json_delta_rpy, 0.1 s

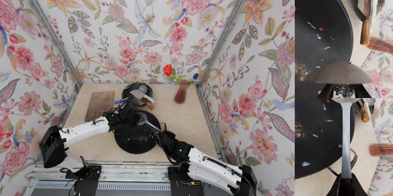R 202 -178 132, 78 8 -62, 59 -43 68, 20. L 287 -21 160, 51 -46 -73, 60 -42 68, 33. Camera -124 -72 875, 64 0 -77, 1 -100 1

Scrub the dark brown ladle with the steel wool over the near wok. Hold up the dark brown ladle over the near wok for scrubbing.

{"right": {"position": {"x": 0.1, "y": 0.5, "z": 0.3}, "rotation": {"roll": 0.3, "pitch": 0.0, "yaw": 0.1}, "grip": 0.00}, "left": {"position": {"x": 0.4, "y": 1.1, "z": 2.8}, "rotation": {"roll": -0.3, "pitch": -0.2, "yaw": 0.2}, "grip": 0.00}}
